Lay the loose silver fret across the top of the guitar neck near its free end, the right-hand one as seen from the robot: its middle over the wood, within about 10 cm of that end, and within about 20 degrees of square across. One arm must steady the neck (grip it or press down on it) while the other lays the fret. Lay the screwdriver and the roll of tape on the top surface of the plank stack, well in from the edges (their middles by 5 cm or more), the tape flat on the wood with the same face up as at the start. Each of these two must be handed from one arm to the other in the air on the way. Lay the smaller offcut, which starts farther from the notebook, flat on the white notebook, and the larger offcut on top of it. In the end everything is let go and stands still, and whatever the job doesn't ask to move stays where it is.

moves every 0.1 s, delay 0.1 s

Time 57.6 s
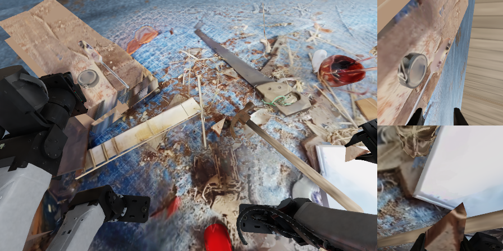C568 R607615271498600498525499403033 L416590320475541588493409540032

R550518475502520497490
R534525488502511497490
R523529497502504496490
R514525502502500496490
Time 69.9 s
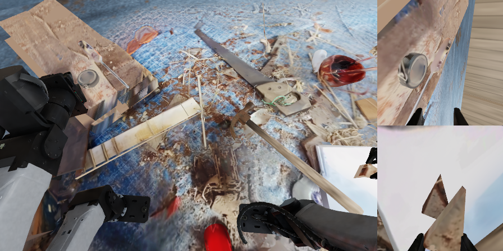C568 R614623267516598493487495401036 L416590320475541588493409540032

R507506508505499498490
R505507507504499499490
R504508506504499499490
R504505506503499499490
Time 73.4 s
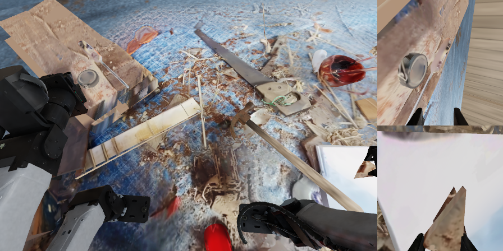C568 R617625269519598497487499401036 L416590320475541588493409540032

R498499498
R498500498
R498500498
R498500498
R498500498
R499500498
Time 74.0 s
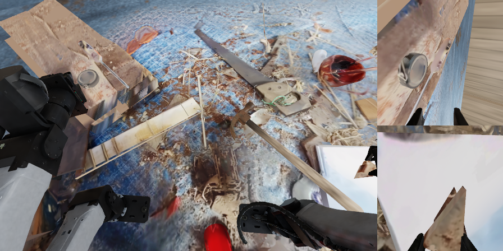C568 R617625269518598497487499401036 L416590320475541588493409540032

hold
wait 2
R500500499500500500523
R500500500500500500523
R500500500500500500520
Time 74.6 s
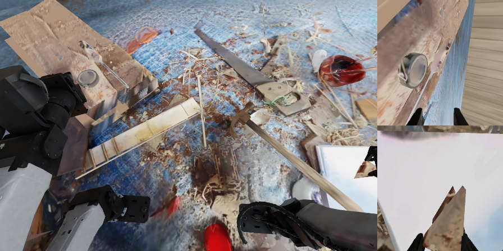C568 R617625269518598497487499401057 L416590320475541588493409540032

hold
R500491500
R500482500
R500465500
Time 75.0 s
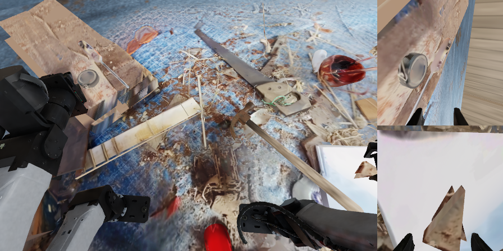C568 R617623269517598496487499401057 L416590320475541588493409540032

R500452500
R497448499
R494452497
R491466495
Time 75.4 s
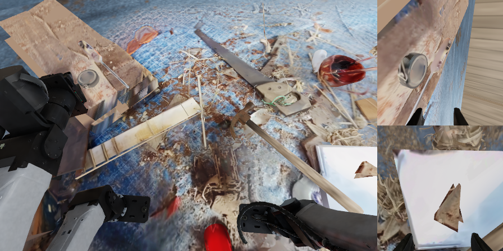C568 R619607270521598498487501401057 L416590320475541588493409540032

R490477494498500503500
R491487495499500503500
R493493496
R496496498
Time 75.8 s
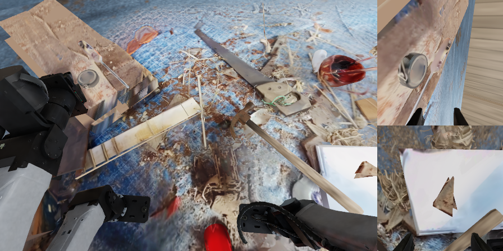C568 R618604269517598496487499401057 L416590320475541588493409540032

R498496499
R499496500
R499496501
R499496501
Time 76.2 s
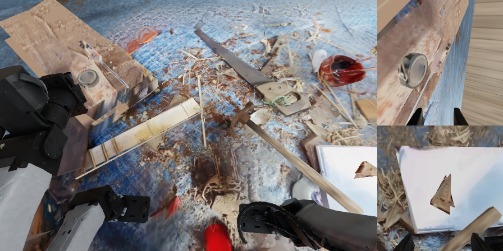C568 R617604269517598496487498401057 L416590320475541588493409540032

R500496501
R500498501
hold
hold
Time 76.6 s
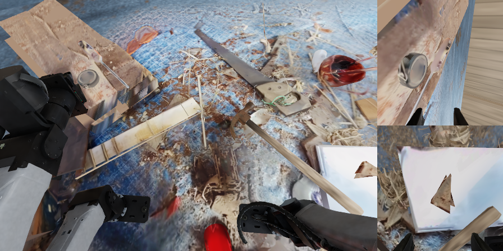C568 R617603269518598497487499401057 L416590320475541588493409540032

hold
hold
hold
hold
